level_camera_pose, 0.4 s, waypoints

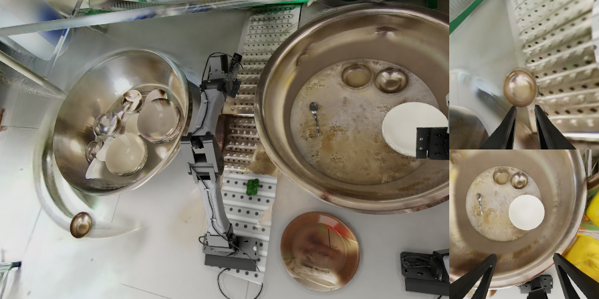R 290 750 250, 5 88 47, 99 0 -11, 92. L -281 964 632, -9 81 58, 83 38 -40, 30. Camera 1059, -28 90 34, 96 30 0
R572687313505588547599500489092 L430741408491581558583538460030

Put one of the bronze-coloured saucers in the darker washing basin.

R572687312505588547599500489092 L430761412498580560582535455031
